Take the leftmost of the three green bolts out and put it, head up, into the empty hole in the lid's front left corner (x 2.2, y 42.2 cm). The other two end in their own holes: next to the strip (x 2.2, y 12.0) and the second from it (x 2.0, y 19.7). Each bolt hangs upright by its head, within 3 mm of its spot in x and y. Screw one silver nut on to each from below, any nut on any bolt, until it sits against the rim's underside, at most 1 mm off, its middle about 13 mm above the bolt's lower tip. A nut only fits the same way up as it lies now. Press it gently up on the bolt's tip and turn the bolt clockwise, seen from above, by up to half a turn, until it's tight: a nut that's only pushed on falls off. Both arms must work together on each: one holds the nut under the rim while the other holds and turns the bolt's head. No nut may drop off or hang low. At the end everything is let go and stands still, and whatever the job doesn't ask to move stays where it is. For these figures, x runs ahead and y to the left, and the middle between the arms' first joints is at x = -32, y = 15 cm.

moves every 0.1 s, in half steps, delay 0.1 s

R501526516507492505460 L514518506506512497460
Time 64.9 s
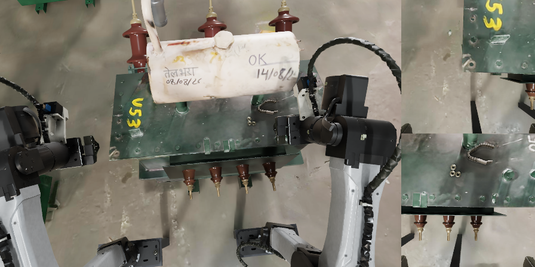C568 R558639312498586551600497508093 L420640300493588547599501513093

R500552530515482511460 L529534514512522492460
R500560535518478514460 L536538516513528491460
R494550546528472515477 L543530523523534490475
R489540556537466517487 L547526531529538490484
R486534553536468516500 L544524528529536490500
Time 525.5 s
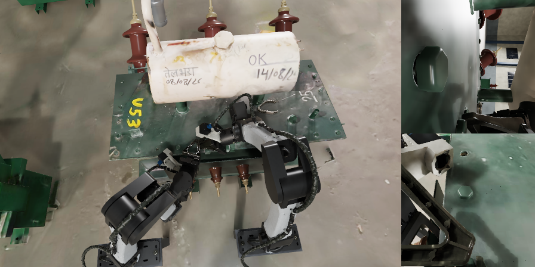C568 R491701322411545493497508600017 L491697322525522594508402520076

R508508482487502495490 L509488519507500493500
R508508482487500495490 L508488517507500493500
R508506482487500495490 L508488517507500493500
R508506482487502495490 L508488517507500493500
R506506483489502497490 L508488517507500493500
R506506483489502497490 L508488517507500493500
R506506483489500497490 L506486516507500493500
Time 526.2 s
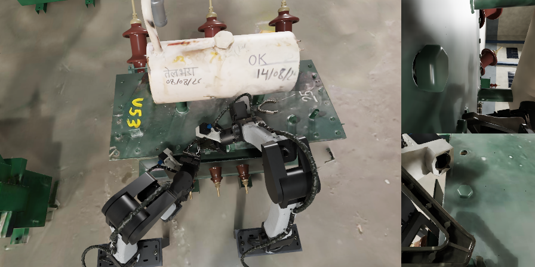C568 R492701322411546493497508600017 L491697322525522594509402520076

R508506482489500497490 L506486516507500493500
R508506482489502497490 L506486516507500493500
R508506482487502498490 L506486516507500493500
R506502483489502497490 L505486514507500493500
R506498486490500498490 L502486514506498495500
R506492489492500500490 L499484511506498495500
R505488490492502500490 L495484510506498497500
R506484492493502501490 L494482508506496497500
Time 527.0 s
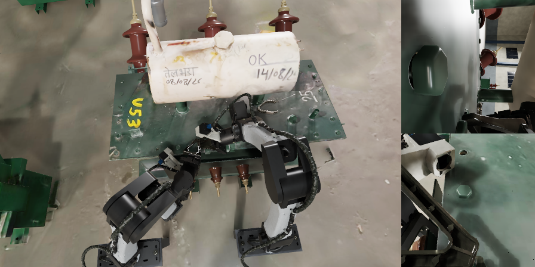C568 R492701322411546493497508600017 L492697323525522594508402520076

R505480493493502501490 L493484507504496499500
R505480493 L493484507504496499500
R505482493 L493484507504496499500
R505482493 L493486507
R506484492 L494486505
R506484492 L494486505
R506484492 L494486505
R506484492 L494486505
R506484492 L493486507
R503484492 L494486505
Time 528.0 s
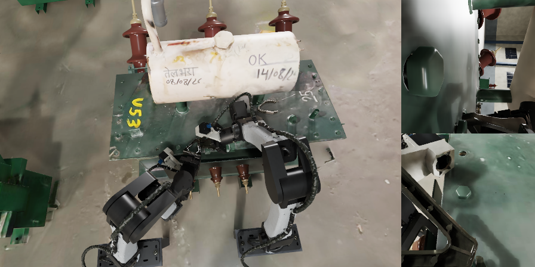C568 R492701323411546493497508600017 L492697323525521594508402519076

R503488492 L494490505
R503494492493500501490 L494494505
R503496492494500500490 L494498505
R503496492494500500490 L494498505
R503496492493500501490 L496498504
R503496492493500501490 L494498505
R503496492493500501490 L494498505
R502496490493500501490 L494498505
R502496490493500501490 L494498505
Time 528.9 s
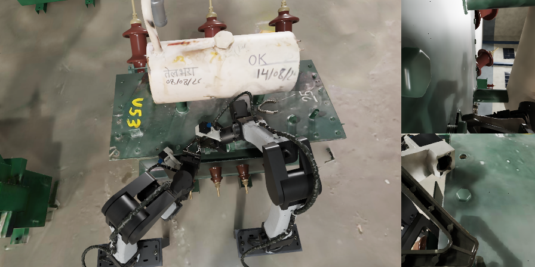C568 R492699323412546494496507600017 L492696323525519595507402518076

R500498497499500501490 L494498505
R496500501503500500490 L496498504
L496498504
L496498504
L496498504
L496498504
L494498503
L494498503
L494500503
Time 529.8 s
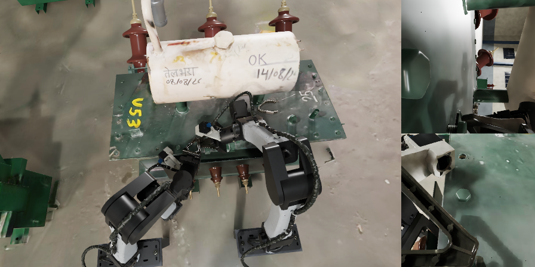C568 R492699323412546494497507600017 L492695323525520595507402518076

L496500501
L496498501
L496498501
L496500501
R500498500 L496500501
L496500501
R500498500 L496500501
L496500501
R500498503 L496500498
R501496501 L495498494
L495500494
R500496503 L493500495
R499496501 L493500495
R500496503 L493500495
R500494503 L493500495
R500494503 L493500495
R501494501 L493502495
R500494503 L493502495
R500494503 L493502495
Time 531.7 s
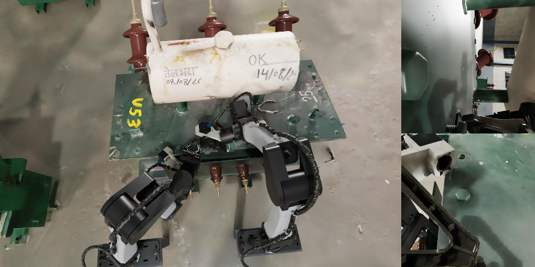C568 R492699323412546494497507600017 L491695323525520595507402518076

R500494503 L495502494
R500494503 L493502495
R500494503 L493502495
R501494501 L495502494
R500492503 L495502494
R500494503 L493502495
R500494503 L493502495
R500494503 L493502495
R501494501 L493502495
R500494503 L493502495
R501494501 L493502495
R501494501 L493502495
R501494501 L496502496
R501494501 L497502497
R501496501
R500494503 L503508497
R498492504 L503508497
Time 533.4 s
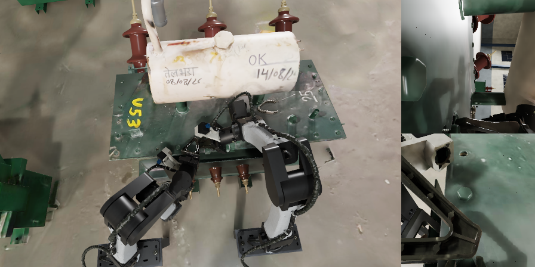C568 R492700322412548494497507600017 L490694323523518595506402517076

R498494504 L504508496
R498494504 L503510497
R498494504 L504510496
R499500501500498503490 L503510497
R499510499 L503510497
R499518496497498500490 L503510497
R499524493 L504512496
R499528493 L502512496
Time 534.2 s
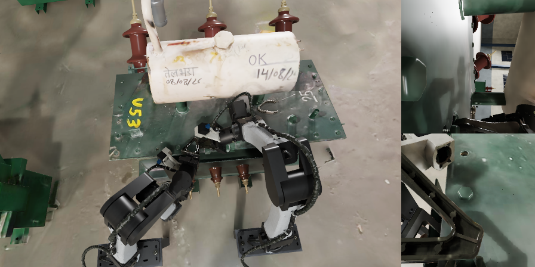C568 R491700322413548494496506600017 L490694323523518595506402517076

R499528493 L502512496
R500526494 L502512496
R499526496 L503512494
R499524496 L503512494
R499526496494500503490 L502512496
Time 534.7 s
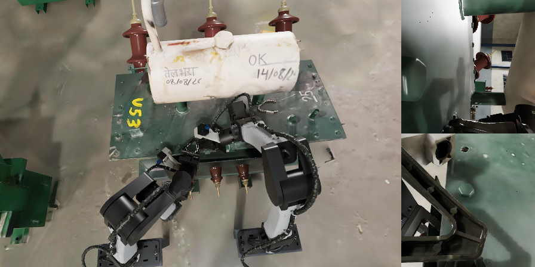C568 R492701322413549493496506600017 L490694323523518595506402517076

R497526494494500503490 L502512496
R499528493493500501490 L502512496
R499528493493500501490 L503512494
R499528493493500501490 L503512494
R500528494494500503490 L502512496
R500530494494500503490 L502512496
R499530493493500501490 L502512496
R499530493493500501490 L502512496
R499532493493500501490 L502512496
R500532494493500501490 L504512496
R500532492493500501490 L503510497
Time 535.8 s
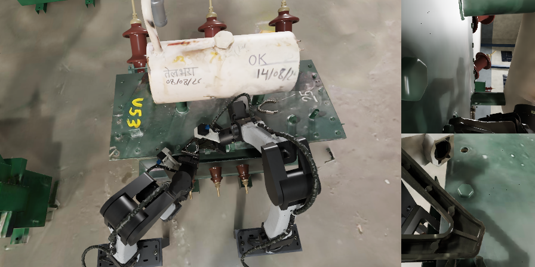C568 R491701322413549494496506600017 L490694323523518596506402517076

R500532492493500501490 L504510499
R500532492493500498490 L506510497
R502532493493500498490 L506510497
R502534493492500500490 L506508497
R502534493492500500490 L504508499
R500534492493500498490 L504508499
R500534492493500498490 L506508497
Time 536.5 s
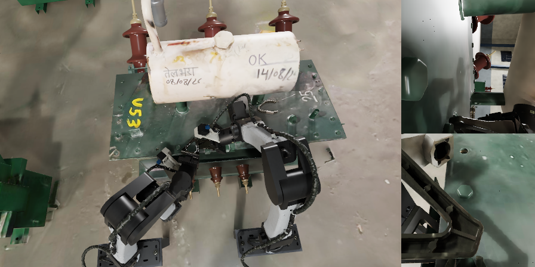C568 R491701322412548494496506600017 L490694323523518596506402517076

R502534493493500498490 L506508497
R503534494493502498490 L504506499
R502534493493500498490 L504506499
R502534493493500498490 L506506500
R503534492493500498490 L507506499
R502534493493500498490 L507506499
R502534493493500498490 L506506500
R502534493493500498490 L503504500499502501500
R502532493493500498490 L500504503500500500500
R502534493493500498490 L503504503
R503530492493500498490 L506504503
R505530493493502495490 L507504505
R505528493495502494490 L507504505
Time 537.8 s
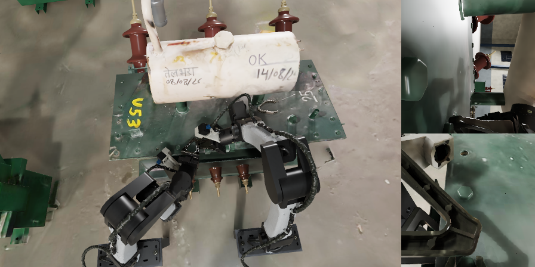C568 R491701322412546493496506600017 L490694323523518596506402517076

R503528492495500494490 L507504505
R505528493495500494490 L507504505
R505528493495502494490 L507504505
R505528493495502494490 L508504506
R505526493495502494490 L508504506
R505526493495502494490 L508504503
R505526493495500494490 L508504503
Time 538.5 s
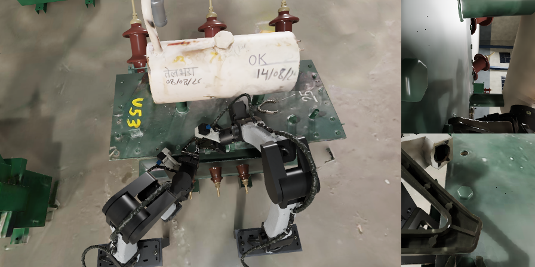C568 R491701322412546493496507600017 L490694323522517596506401516076

R505526493495500494490 L508506503
R505524493495502494490 L508506503
R505524493495502494490 L508504503
R505524493495502494490 L508504503
R505524493496500496490 L508506503
R505524493496500496490 L508506503
R505524493495502494490 L508506503
R505522493495502494490 L508504503
R505522493495502494490 L508504503
R505522493495502494490 L511514501496504504500
R505522493496500496490 L513520496493506504500
R505522493496500496490 L513526494491508505500
R505522493495502494490 L513532491488508508500
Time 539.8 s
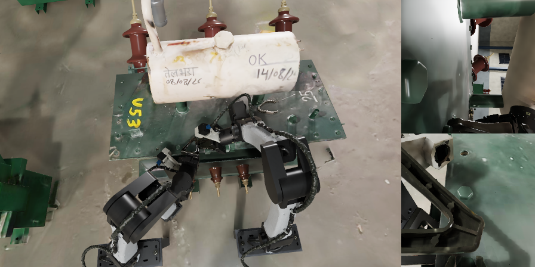C568 R491701322412546493496507600017 L490694323521517596505401516076

R503522494495502494490 L513536491487510509500
R505520493495502494490 L513542488485510511500
R505520493495500494490 L516548485483512511500
R505520493496500496490 L515546487483512511500
R505520493495502494490 L515548487481512512500
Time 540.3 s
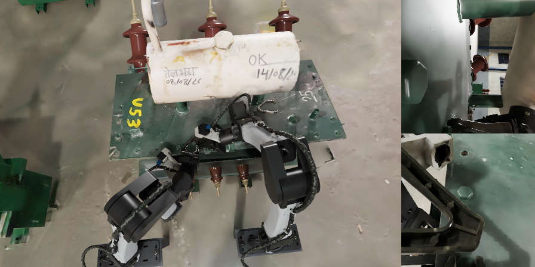C568 R491701322412546493496507600017 L490694323522516596505401515076

R505520493495502494490 L515548487481512512500
R505520493495502494490 L513548485481510512500
R505520493496500496490 L513548485482510513500
R505520493496500496490 L513548485482510513500
R505520493495502494490 L515548487481512512500
R503520494495502494490 L515548487481512512500
R505520493495502494490 L515548487481512512500
R505520493496500496490 L513548485481512512500
R505520493496500496490 L513548485482510513500
R505520493495502494490 L512548486482510513500
R505520493495502494490 L512548486482510513500
R505520493495502494490 L512548486482510513500
R505520493496500496490 L512548486482510513500
R505520493496500496490 L512546486482510513500
R505520493495502494490 L512546486482510513500
R503520494495502494490 L510546488484508512500
R505520493495502494490 L510546488484508512500
R505520493496500496490 L510546488484508512500
R505518493496500496490 L510546488482508513500
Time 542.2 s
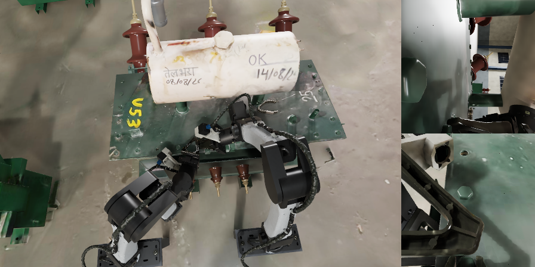C568 R491701322412546493496507600017 L490694323522516596505401515076

R503518494495502494490 L510546488482508513500
R505518493495502494490 L510546488482508513500
R503518494495502494490 L510546488482508513500
R503518494496500496490 L510546488482508513500
R505518493496500496490 L510546488482508513500
R503516494496500496490 L508546488483508511500
R502516493495500494490 L506544489483508511500
R502516493495500494490 L500538492485504511500
R502516493495500494490 L485538495485496511500
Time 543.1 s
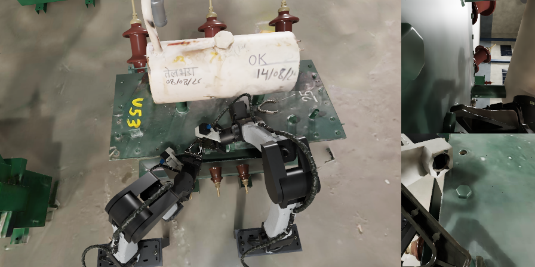C568 R491701323412546494496506600017 L494695322529518594507402516076

R500516492495500494490 L475536499488492511500
R500516492495500494490 L472536499488490511500
R500516492495500494490 L469536499488488511500
R500516492495500494490 L467536500488488511500
R500516492495500494490 L467536500488486511500
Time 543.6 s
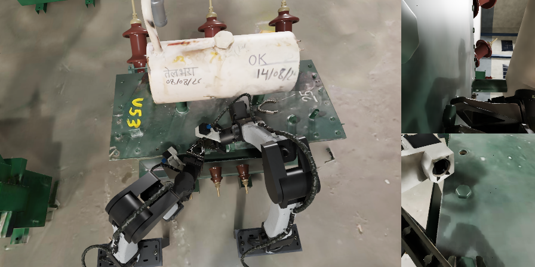C568 R491701323412546494496506600017 L496695322531518593507402517076

R502516493495500494490 L466532493488488508500
R502516493496500496490 L464526484490488504500
R502516493496500496490 L464522473491490502500
R502514493496500496490 L462516464494490503500
R502514493496500496490 L459508458494490505500
R502514493496500496490 L457500458494490505500
R502514493495500494490 L455498471494488505500
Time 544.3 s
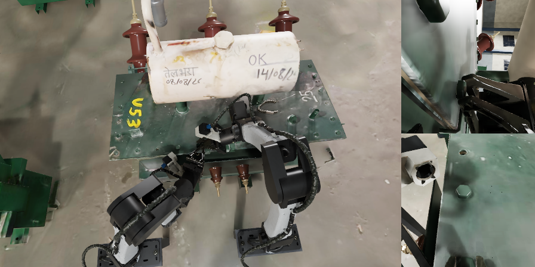C568 R491701323412546494496506600017 L496696315535519591507402518076

R502512493495500494490 L454500477490484495500
R502512493495500494490 L454510479483482491500
R502512493496500496490 L453516478479482489500
R502512493496500496490 L451520482481482491500
R502512493496500496490 L450528483477480486500
